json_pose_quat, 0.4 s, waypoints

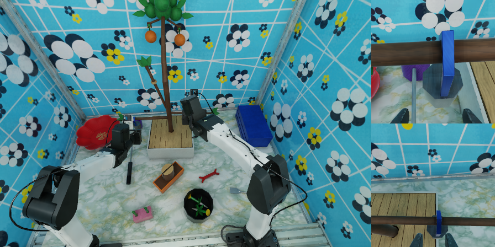R 484 -112 271, 84 -2 -53, -3 -100 -2, 22. L 495 182 148, 88 -8 -47, -9 -100 1, 52. Camera -65 -43 839, 65 -4 -76, -7 -100 -1
{"right": {"position": [0.484, -0.112, 0.271], "rotation": [0.000, 0.876, -0.018, 0.482], "gripper": 0.022}, "left": {"position": [0.495, 0.182, 0.148], "rotation": [0.026, 0.855, -0.038, 0.516], "gripper": 0.052}}

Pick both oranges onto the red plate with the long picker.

{"right": {"position": [0.444, -0.151, 0.303], "rotation": [-0.231, 0.799, -0.091, 0.548], "gripper": 0.030}, "left": {"position": [0.389, 0.204, 0.109], "rotation": [0.011, 0.865, -0.003, 0.501], "gripper": 0.053}}
